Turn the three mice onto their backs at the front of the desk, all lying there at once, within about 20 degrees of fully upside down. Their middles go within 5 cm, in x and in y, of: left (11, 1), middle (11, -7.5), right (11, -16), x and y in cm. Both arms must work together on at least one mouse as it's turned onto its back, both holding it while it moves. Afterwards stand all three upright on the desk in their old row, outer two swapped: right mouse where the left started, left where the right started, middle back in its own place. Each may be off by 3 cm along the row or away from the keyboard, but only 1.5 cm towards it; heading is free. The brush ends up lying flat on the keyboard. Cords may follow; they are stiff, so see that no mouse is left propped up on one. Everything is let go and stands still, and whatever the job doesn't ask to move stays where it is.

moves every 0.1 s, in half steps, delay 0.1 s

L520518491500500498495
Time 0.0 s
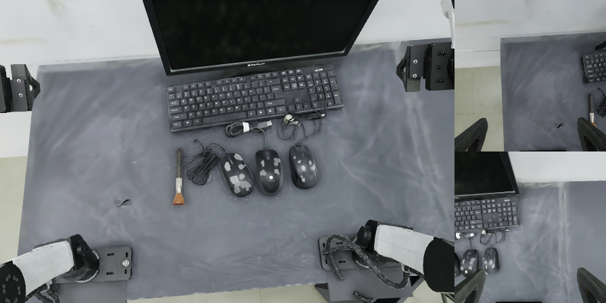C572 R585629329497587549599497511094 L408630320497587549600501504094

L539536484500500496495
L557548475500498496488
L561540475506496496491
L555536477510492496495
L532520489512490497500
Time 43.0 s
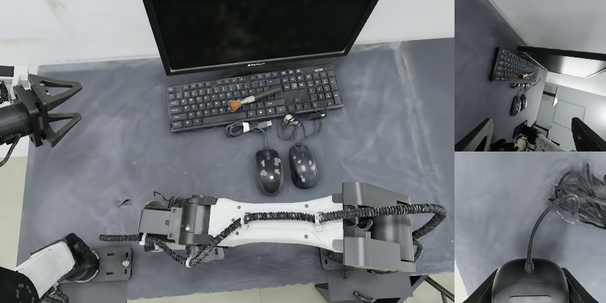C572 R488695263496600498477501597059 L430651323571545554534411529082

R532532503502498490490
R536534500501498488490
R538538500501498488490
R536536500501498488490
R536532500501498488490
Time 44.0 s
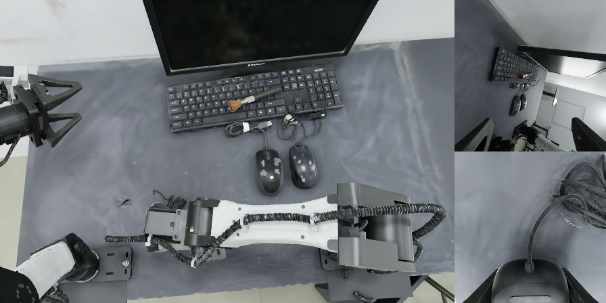C572 R490700263497600499477500597059 L430651323571545554534411530082

R522512501500498490490
R516508499500498492490
R516506499500500492490
R514506499500500492490
R510506500
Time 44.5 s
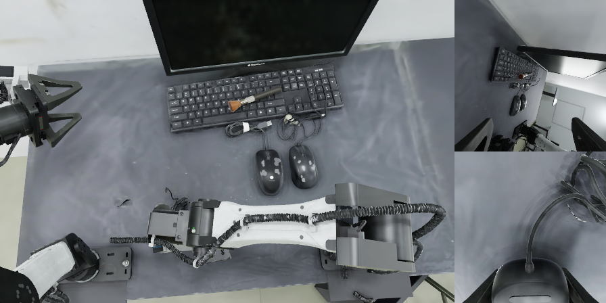C572 R492700263499600499476501597059 L430651323571545554534411530082

R508506500
R504506500
R502504500
R500504500
R500504500
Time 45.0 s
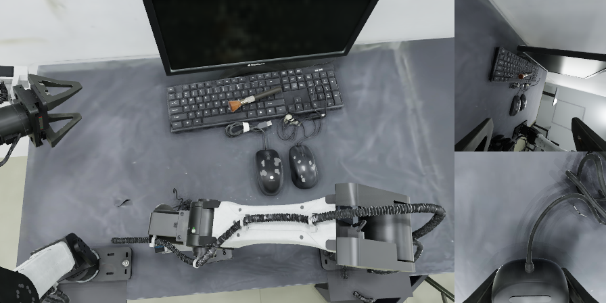C572 R493701263501600499476501597059 L430651323571545554534411530082

hold
hold
hold
hold
hold
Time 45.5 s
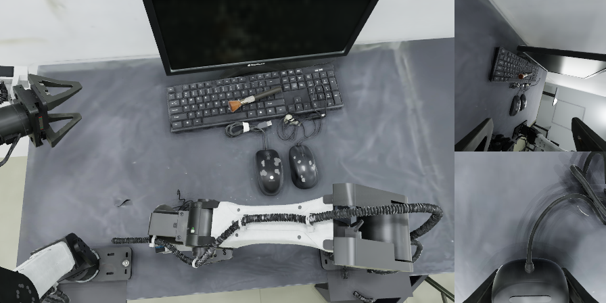C572 R493701263502600499476501597059 L430651323571545554534411530082

R498500500500500502518
R498500500500500502518
R498500500500500502513
hold
hold
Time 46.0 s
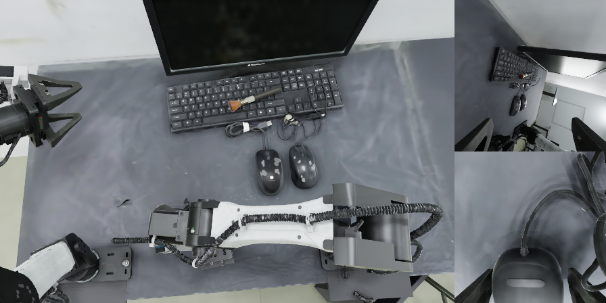C572 R493701263502600499476501597075 L430651323571545554534411530082

hold
R496472500500500510500
R496446500501500520500
R496408500503512524500
R492374502503524528500
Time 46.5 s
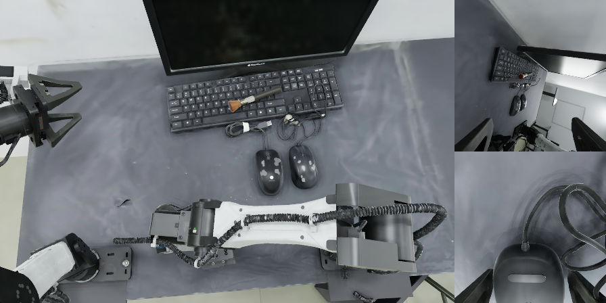C572 R493698263498600499476500597075 L430651323571545554534411530082

R498386510501540522500
R507412518499550514500
R521444527496556508500
R530462533496558506500
R530468541496562510500
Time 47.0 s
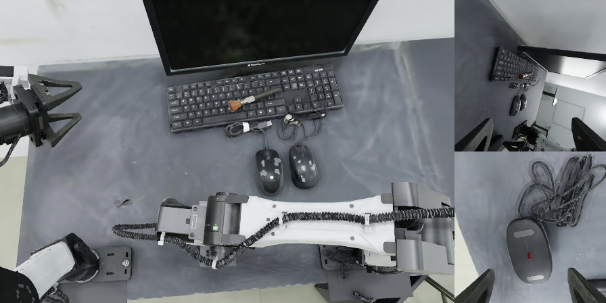C572 R495685266490600501503499600075 L430651323571545554534411530082

R536474542496562510500
R536478540496562510500
R532480541496562510500
R530480541497560512500
R528480541497560512500
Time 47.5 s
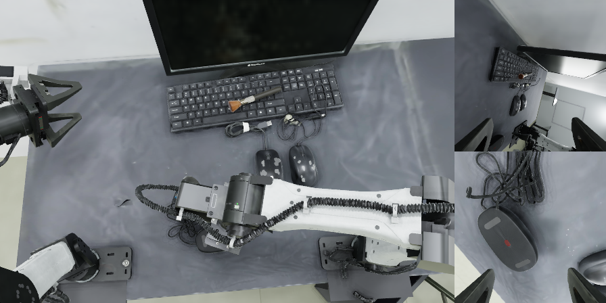C572 R502684273490599502533502594075 L430651323571545554534411530082

R528480543497560512505
R526480541497560514505
R526480541497560514500
R526480539499560514500
R524480539499560514500
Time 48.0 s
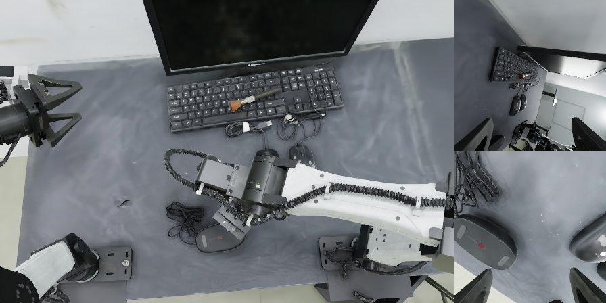C572 R509683280489599503563504578080 L430651323571545554534411530082

R524482539497560514500
R526482541497562514500
R526482541499560514500
R526484539499560514500
R526486539499560514500
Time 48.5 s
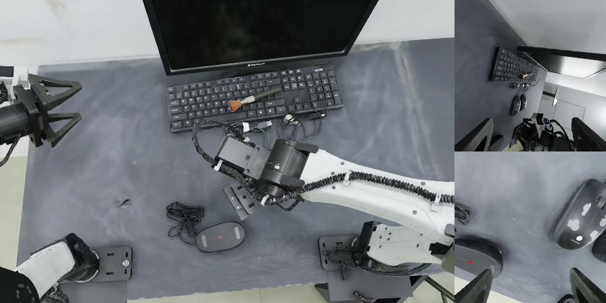C572 R515683287489599505585507552080 L430651323571545554534411530082

R528502543499554514500
R526512541501546512500
R522516537503538512500
R510510534503530514500
R503506532505524516500
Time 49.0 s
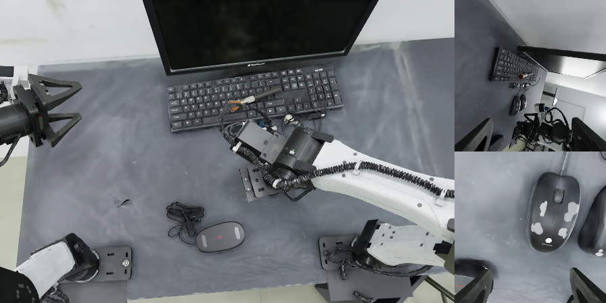C572 R523688293491599506596507528080 L430651323571545554534411530082

R499502528507520516500
R495500522507516514500
R495498520507514514500
R495496522507514514500
R499498522505514512500
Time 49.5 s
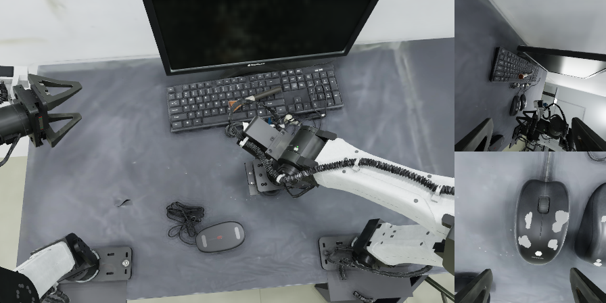C572 R525691296490599507597508521080 L430651323571545554534411530082

R497498522505514512500
R495494518505510512500
R493492514504508510500
R493490512504508510500
R493490512504508510500
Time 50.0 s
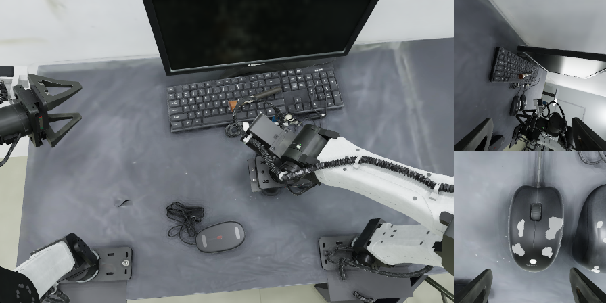C572 R525692297490599508598509519080 L430651323571545554534411530082

R493490512504506510500
R492490510504506510500
R492490508504506508500
R494490504502504508500
R496494502
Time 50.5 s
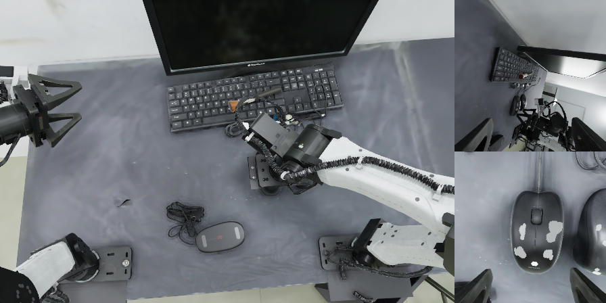C572 R525691299487599510598511516080 L430651323571545554534411530082

hold
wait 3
R500512500496500494500
R502524502492500490500
R504538502487500487500
R502544502487500483500
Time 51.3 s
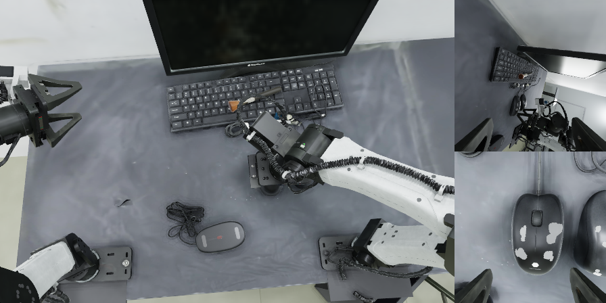C572 R525693299489599508598510515080 L430651323571545554534411530082

R498538502489498484500
R494524504492498490500
R492518506494498492500
R490514508496498494500
R490516508496498492500
